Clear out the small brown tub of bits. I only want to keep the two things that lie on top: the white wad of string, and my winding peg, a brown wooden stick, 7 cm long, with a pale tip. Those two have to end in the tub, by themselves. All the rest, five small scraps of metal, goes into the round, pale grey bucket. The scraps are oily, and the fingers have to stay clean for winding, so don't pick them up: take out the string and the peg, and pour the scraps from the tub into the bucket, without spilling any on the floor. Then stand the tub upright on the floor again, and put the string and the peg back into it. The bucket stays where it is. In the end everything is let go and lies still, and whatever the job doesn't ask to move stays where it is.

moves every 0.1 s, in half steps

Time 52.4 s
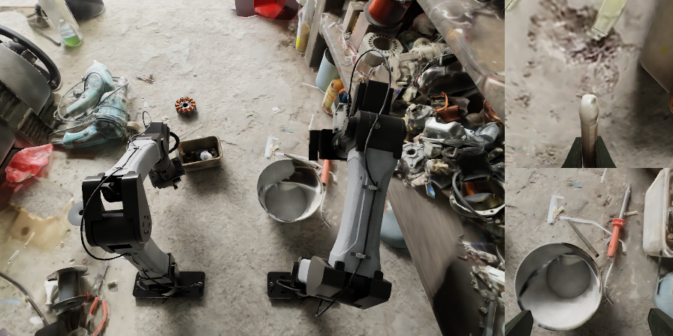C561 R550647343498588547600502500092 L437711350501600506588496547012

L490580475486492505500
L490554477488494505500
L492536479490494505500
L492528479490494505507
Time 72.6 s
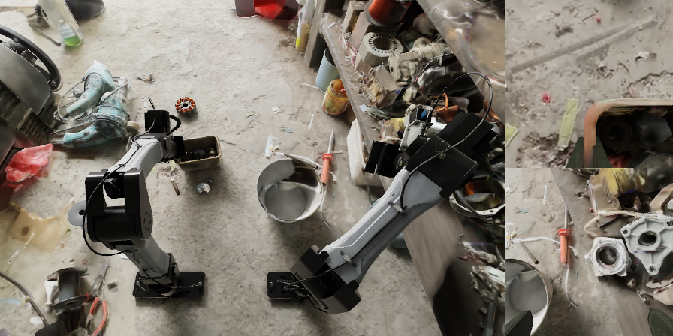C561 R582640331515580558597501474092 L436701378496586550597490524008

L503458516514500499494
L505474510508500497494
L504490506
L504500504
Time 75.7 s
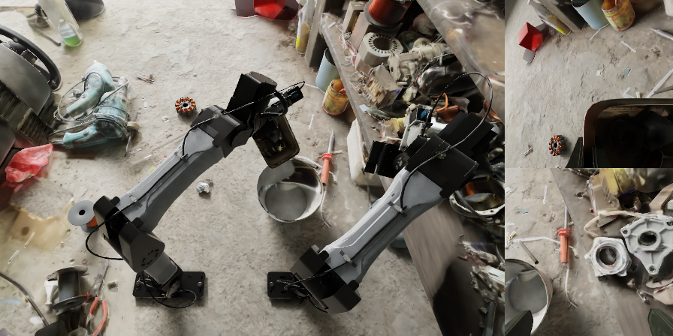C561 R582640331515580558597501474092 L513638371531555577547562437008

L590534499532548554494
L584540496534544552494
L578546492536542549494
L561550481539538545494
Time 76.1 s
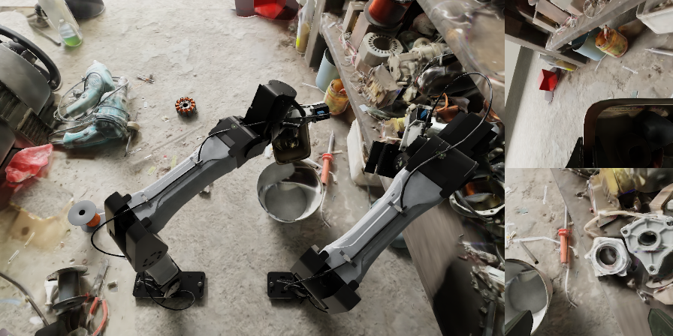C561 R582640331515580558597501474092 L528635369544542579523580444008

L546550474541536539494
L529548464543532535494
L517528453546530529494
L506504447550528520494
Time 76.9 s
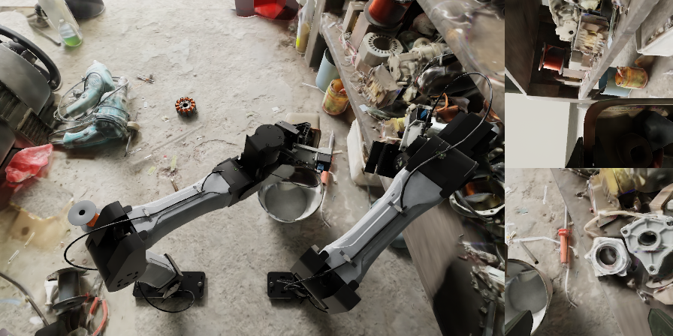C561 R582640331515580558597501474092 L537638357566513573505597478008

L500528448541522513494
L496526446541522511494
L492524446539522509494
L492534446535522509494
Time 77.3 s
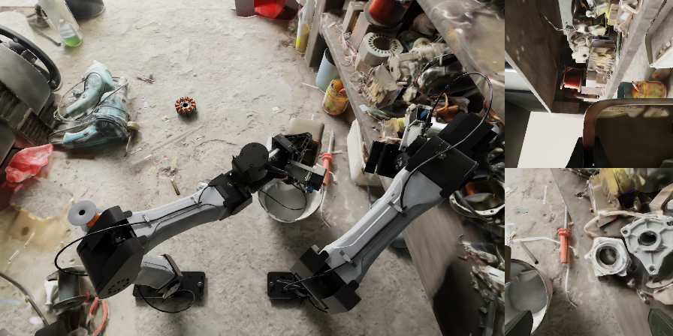C561 R582640331515580558597501474092 L537637348577494564507600500008

L488530449535520505494
L486548453531518508494
L489570459527516512494
L487584463525512512494
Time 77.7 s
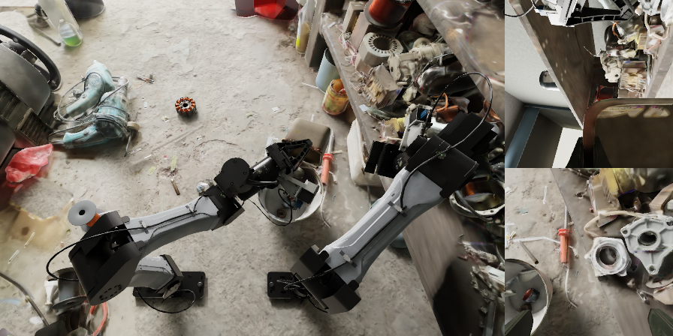C561 R582640331515580558597501474092 L535631338583473549519596521008

L484592467523508512494
L484600471521506512494
L484604475521502512494
L487612481517500513494
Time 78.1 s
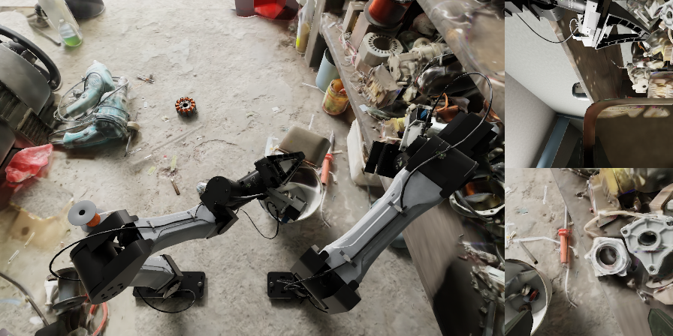C561 R582640331515580558597501474092 L530630329582456537530588536008

L491620487513498517494
L500614502501494520494
L505600516494490523494
L506588522490488523494
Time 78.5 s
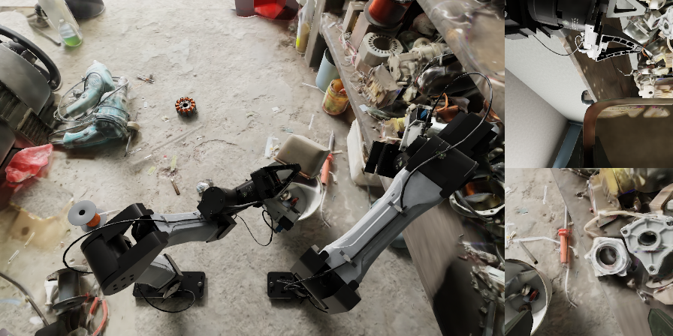C561 R582640331515580558597501474092 L529635325583451528534583544007

L506582524490488521494
L504582524490488521494
L504582524488488521494
L502568522489488517494
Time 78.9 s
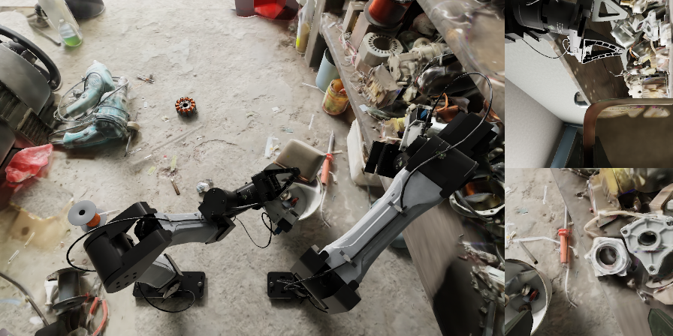C561 R582640331515580558597501474092 L529640325585456530529585543007

L499540518493490509494
L499520514496492504494
L499510510
L498504504
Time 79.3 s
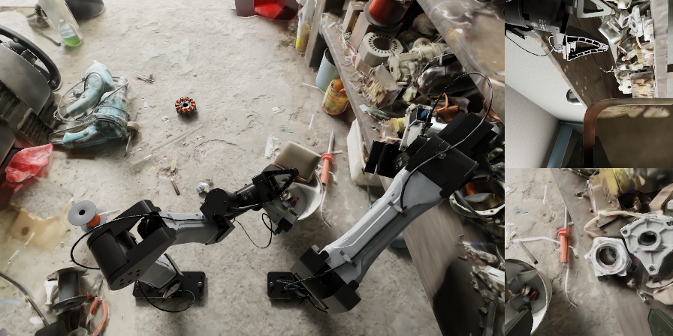C561 R582640331515580558597501474092 L529644327585460534524587543007

L500504502
hold
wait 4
L503496514488496503494
L506490528478490506494
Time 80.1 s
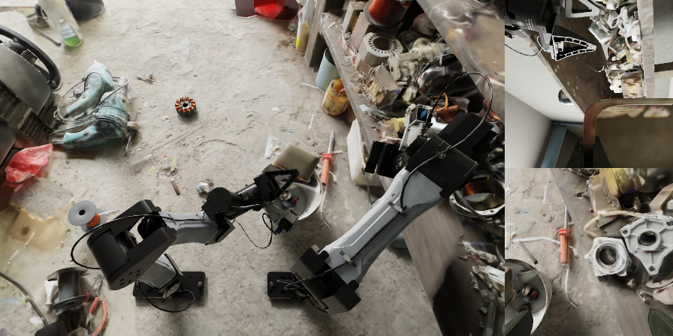C561 R582640331515580558597501474092 L530647328586464536520590540007

L506460550466480503494
L505416566464470495494
L506388584455460493494
L507382594447454494494
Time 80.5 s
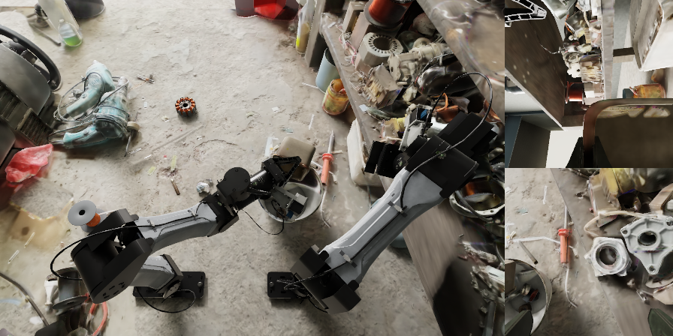C561 R582640331515580558597501474092 L533652342581498558496600509007

L507380596443450492494
L505378598443448488494
L489398591445444482494
L470430584442440478494
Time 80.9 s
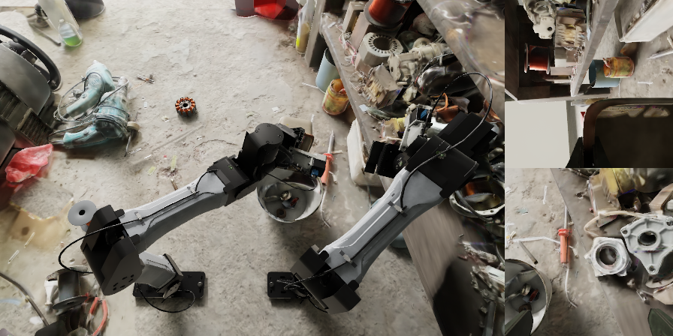C561 R582640331515580558597501474092 L533642357561529574489595472007

L433458567445434466494
L404468559451426456494
L385478549452422451494
L383482545456422449494
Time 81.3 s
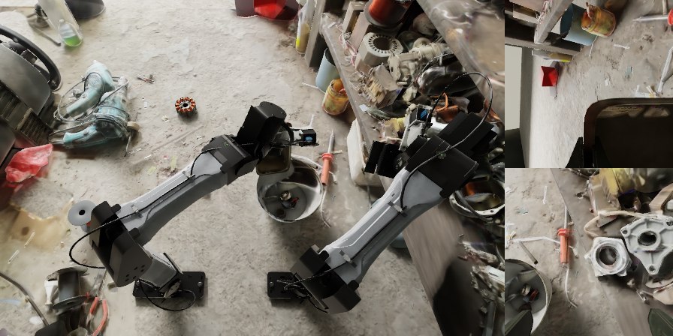C561 R582640331515580558597501474092 L517646365534550580512582443007

L385484543458422447494
L387490541458422447494
L391492540460422447494
L395496540462422449494
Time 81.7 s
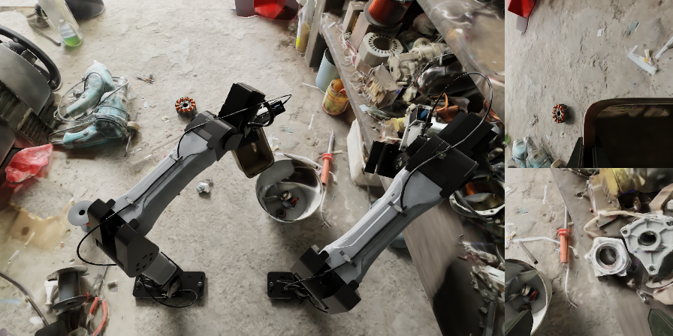C561 R582640331515580558597501474092 L494650371508569572549560437007

L395514538468424444494
L394532534473426440494
L398556526481430439494
L403580515488434441494
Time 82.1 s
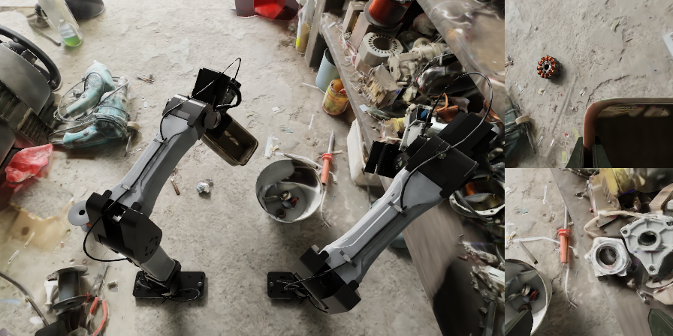C561 R582640331515580558597501474092 L474656377497577564580540456007

L408600507490438443494
L408590501496440444494
L408576503502440444494
L408574505504440446494
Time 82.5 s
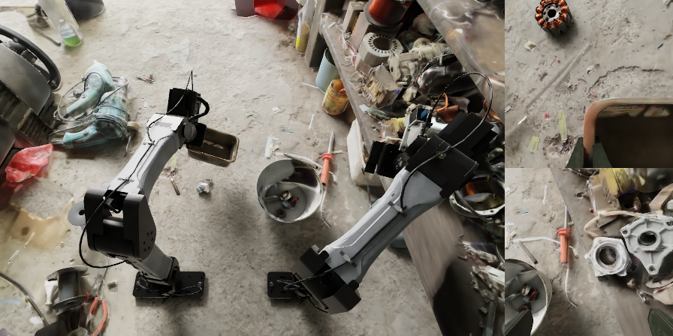C561 R582640331515580558597501474092 L451680379492583556598515491007

L414576506504444448494
L420578508502446450494
L450586506501462460494
L476596502498474468494
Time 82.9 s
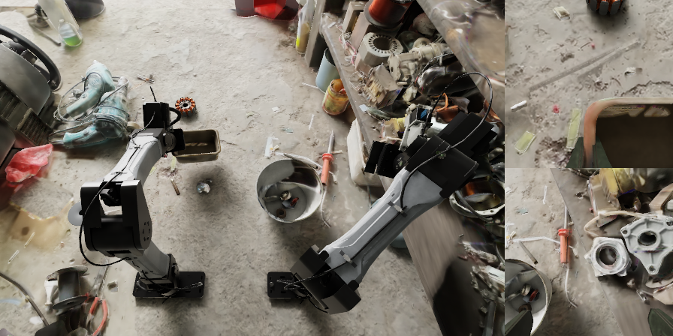C561 R582640331515580558597501474092 L435694380492583555598496520007

L504590496498488478494
L514576497499496484494
L516556501501500488494
L512542505501500490494
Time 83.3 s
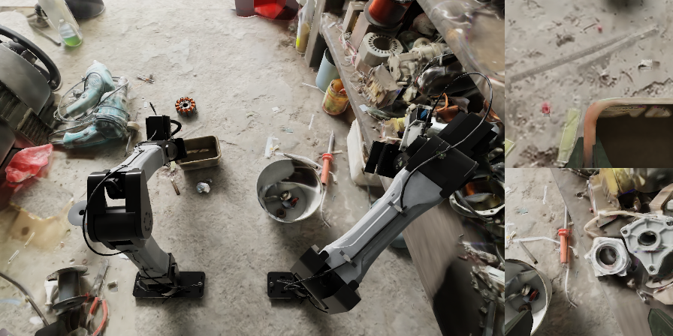C561 R582640331515580558597501474092 L435705380495583556597490523008

L512536499497502492494
L512530495496502494494
L512528493494502496494
L512528493494502496494
L510526493496502496540
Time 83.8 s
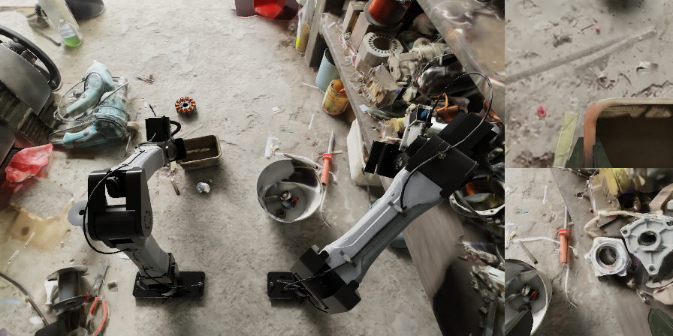C561 R582640331515580558597501474092 L435706381496582557597488524015

L509528491494502496540
L510518493496502496524
L506494504
L504490504
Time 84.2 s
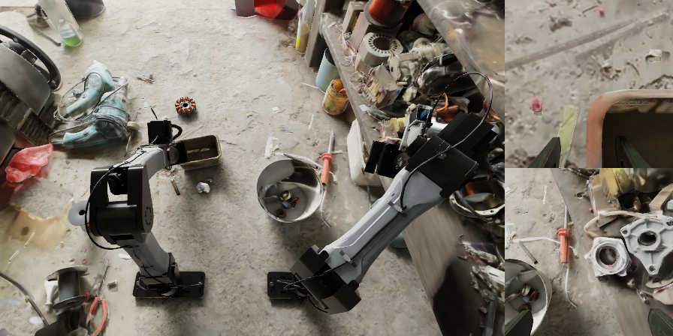C561 R582640331515580558597501474092 L436711379497584554596489524046

L502490504
L502492504
L502492504
L502492502
L502492502
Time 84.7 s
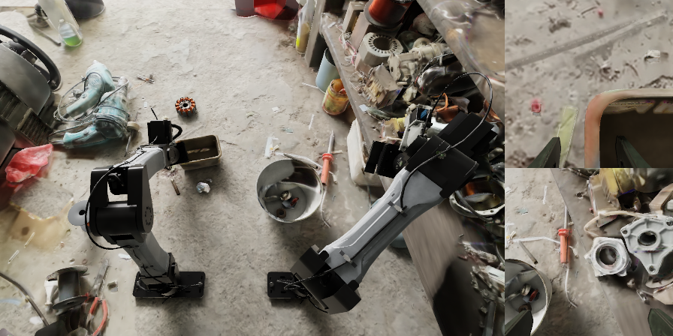C561 R582640331515580558597501474092 L436710379497584554596488524046

L502492502
L500492502
L500492502
L500492502
L500492502
L500494502
L500496502
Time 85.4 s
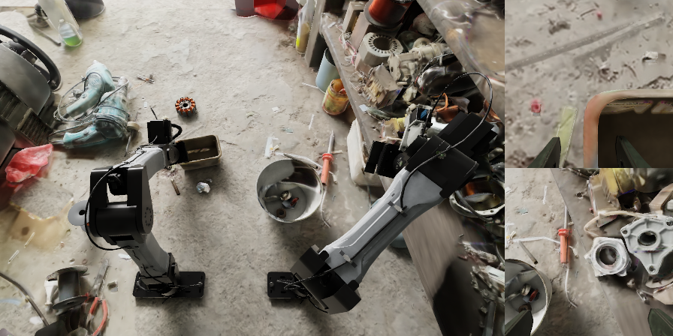C561 R582640331515580558597501474092 L436710379497584555596488524046

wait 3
L499490510
L499480520
L499450520
L497420520
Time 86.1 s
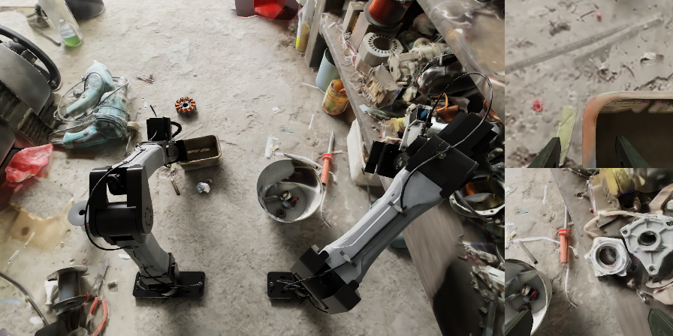C561 R582640331515580558597501474092 L436707379498585552596488524046

L501398516504502502500
L503380516506506504500
L509406507504518506500
L516440499501530510500
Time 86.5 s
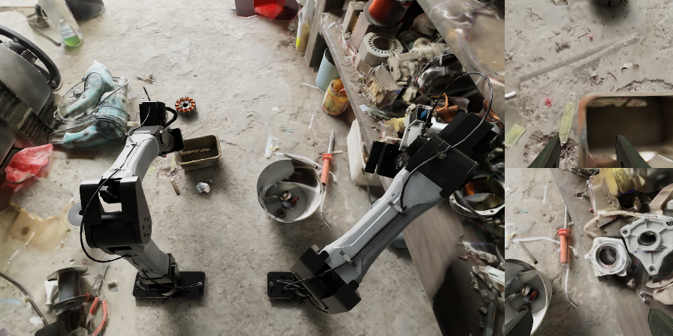C561 R582640331515580558597501474092 L436693379498585552597489521046

L529476480493550515500
L536492469487564517500
L545492461486582521500
L551490458486592523500
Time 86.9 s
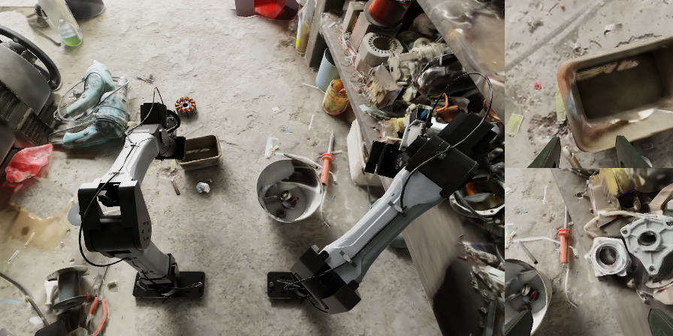C561 R582640331515580558597501474092 L442694371507591540600496493046

L553488458488600523500
L553488458488604523500
L553490458488604523500
L551492458488606523500
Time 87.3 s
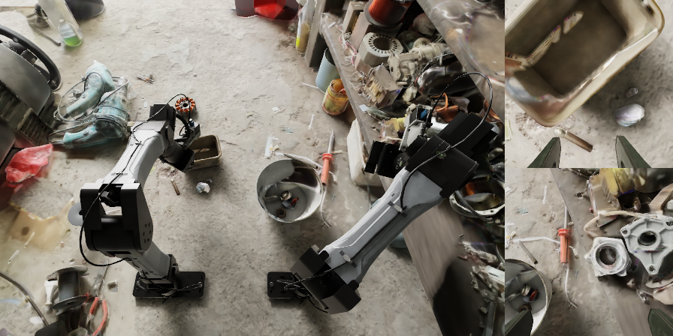C561 R582640331515580558597501474092 L450695360513597522585501447046

L549498458486602521500
L545504459486600521500
L536508467485588519500
L526514472485576519500
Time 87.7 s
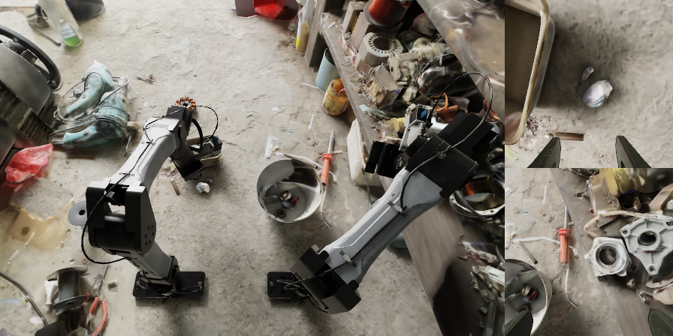C561 R582640331515580558597501474092 L458694352513599508551500414046

L513524485489554515500
L508532493493540513500
L500528498495524508500
L496526498492516507500
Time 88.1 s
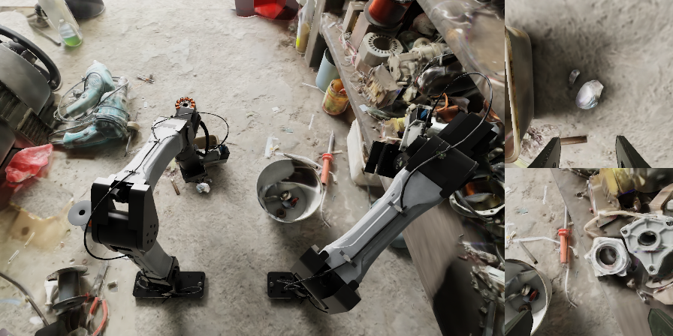C561 R582640331515580558597501474092 L461695350510599505535501406046

L494526496492510507500
L496526496490506505500
L496524496490506505500
L496524496490506505500
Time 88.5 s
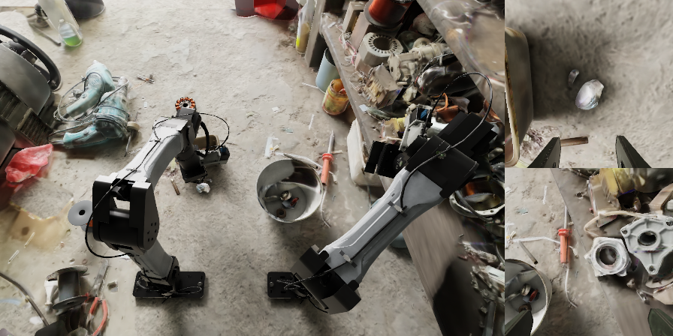C561 R582640331515580558597501474092 L460696350509600504533500406046

L496518496494504504500
L498508496
L500502496
hold
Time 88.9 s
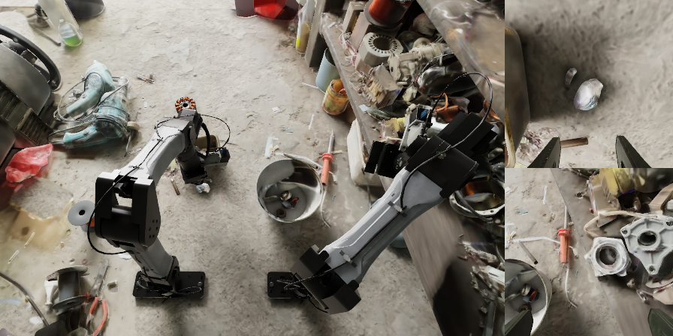C561 R582640331515580558597501474092 L460698350507600501532499405046

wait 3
L500512500498510500500
L498522500498518500500
L498536500500532500500
L496544500500540500500
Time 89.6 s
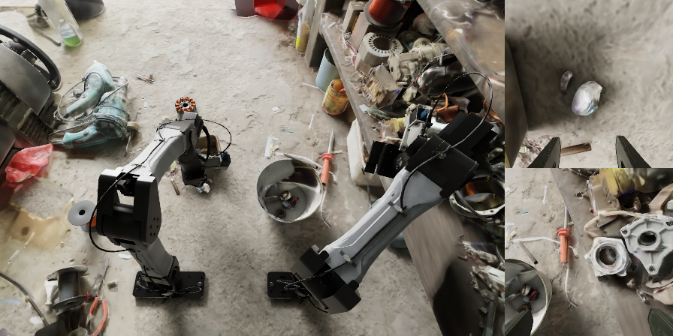C561 R582640331515580558597501474092 L460701350507600500525498403046

L498550500500538498500
L498554500500532498500
L500560500500520498500
L504564498498510498500
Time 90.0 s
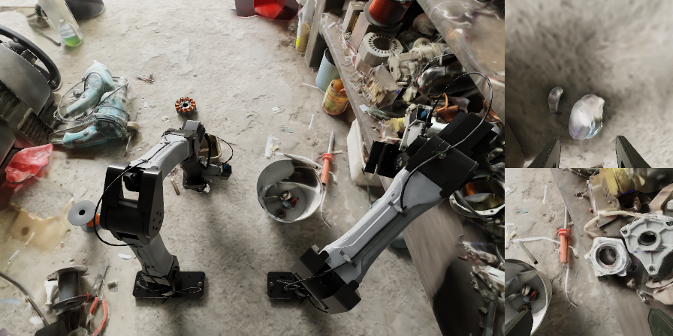C561 R582640331515580558597501474092 L460712350507600499507499400046

L504554498
L502540496
L502520500
L502508502
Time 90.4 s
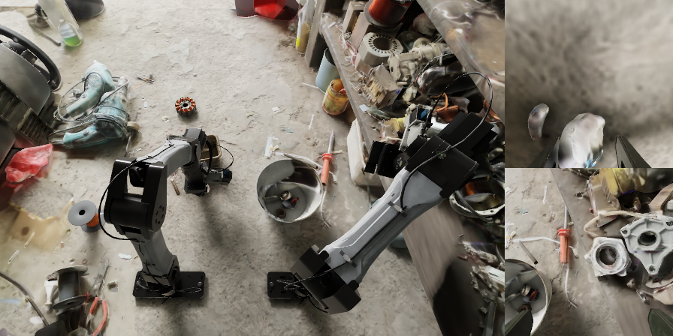C561 R582640331515580558597501474092 L460718349507600498506497400046

L504502504
L504502504
L502502504
hold
L504500504500500498495
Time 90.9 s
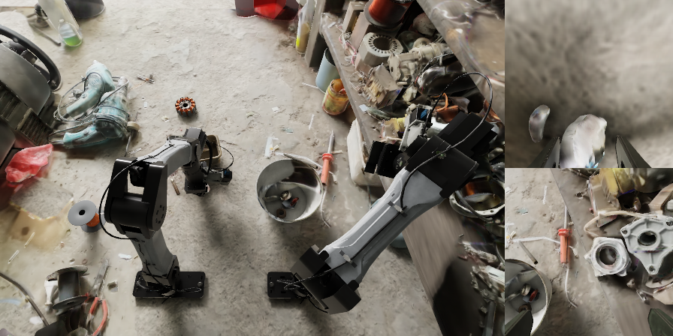C561 R582640331515580558597501474092 L460718349507600498506497400045

L504498506502500498495
L504496506502500498492
L502496504502500498492
L502496504500500498492
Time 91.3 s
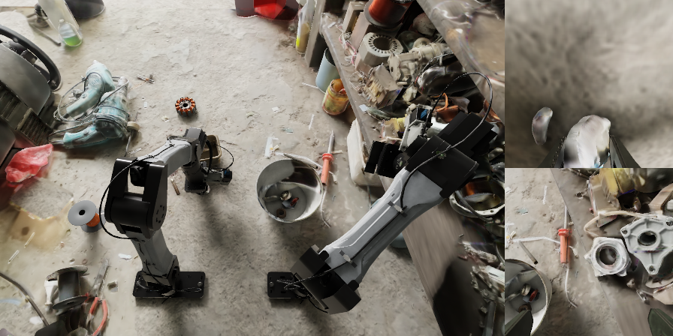C561 R582640331515580558597501474092 L460719349507600498506498400034

L504496504500500498492
L502496504500500498492
L502496504502500498492
L502496504502500498492
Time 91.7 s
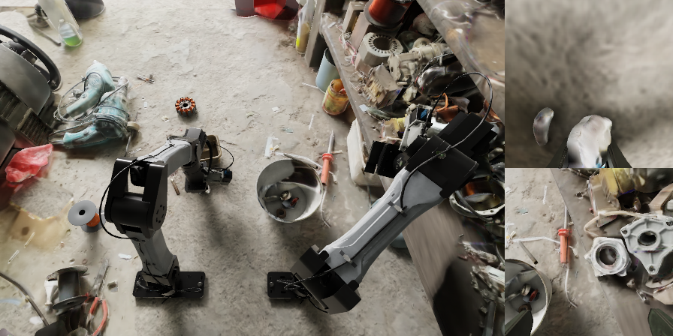C561 R582640331515580558597501474092 L460719349507600498506497400027

L502496504500500500492
L498470506502500500495
L497444508502500500506
L495410516
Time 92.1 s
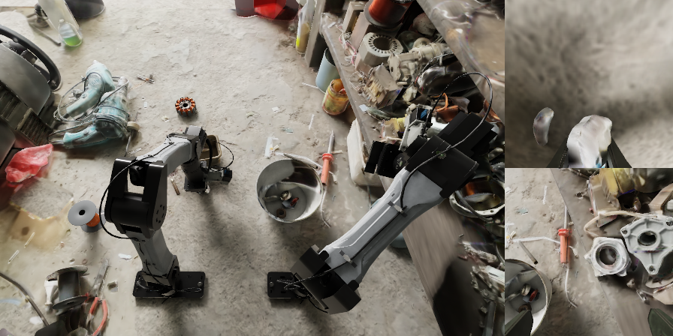C561 R582640331515580558597501474092 L460715348507600494505493400027

L494384525508500499500
L494378529514500499500
L492386527516500499500
L491424519514498499500
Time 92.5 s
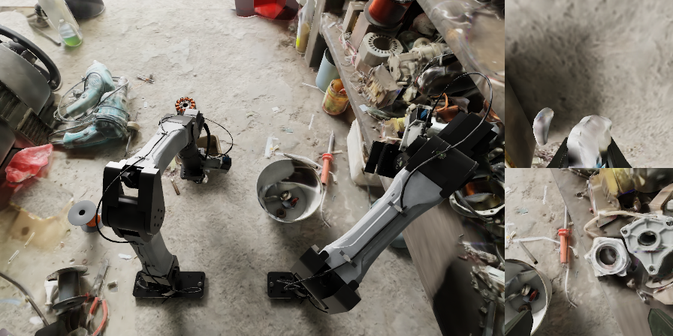C561 R582640331515580558597501474092 L460700351507600494504494400027

L491456513512498499500
L490474507508498499500
L492478505506498500500
L492478505506498500500
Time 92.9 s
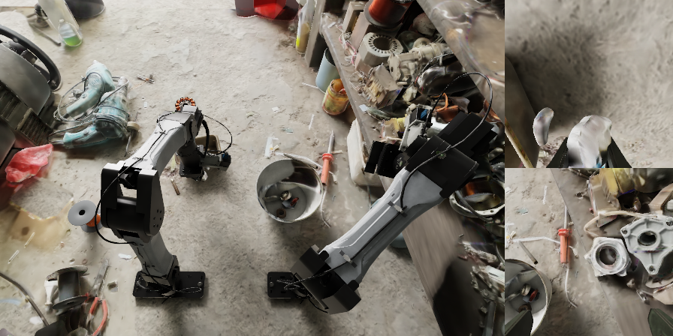C561 R582640331515580558597501474092 L460698352507600495505495400027

L492478505508498499500
L494480504508498499500
L496484502
L498492502
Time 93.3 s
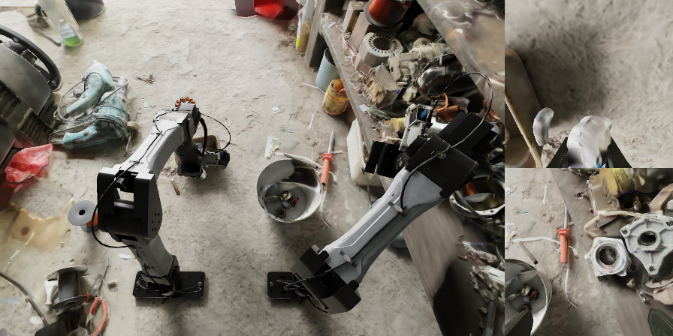C561 R582640331515580558597501474092 L459696352508600499505498400027

hold
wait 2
L498500506498488502500
L497498512498476502500
L494500525496454502500
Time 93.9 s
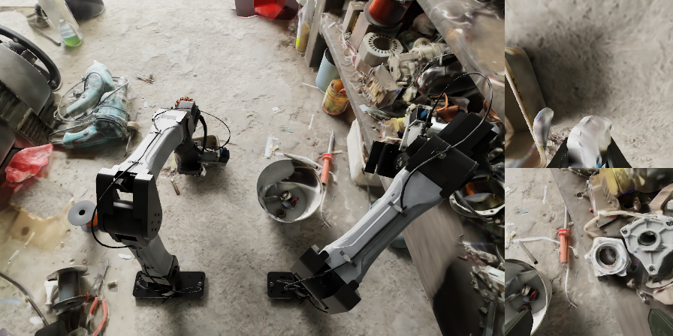C561 R582640331515580558597501474092 L459694353508600500508500400027

L488504531494436502500
L485512541490414505500
L485516543486402505500
L483518547486392505500
